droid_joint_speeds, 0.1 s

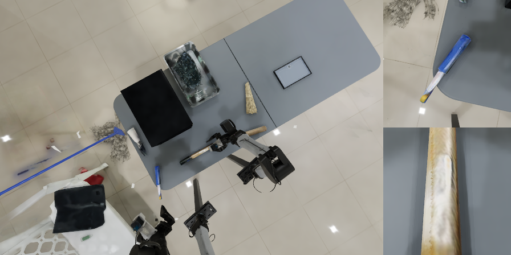R joints -5 107 43 -18 -52 -79, 298 -122 13, 16 78 -60, 98 -21 -1, 64. L joints 13 77 99 -84 6 11, 277 278 319, 48 1 -88, 1 -100 0, 95. Camera 439 -65 960, 3 -4 -100, -66 -75 1

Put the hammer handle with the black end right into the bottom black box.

[-0.01, -0.01, 0.01, -0.04, 0.00, -0.02, 0.36, 0.00, 0.00, 0.00, 0.00, 0.00, 0.00, 0.00]
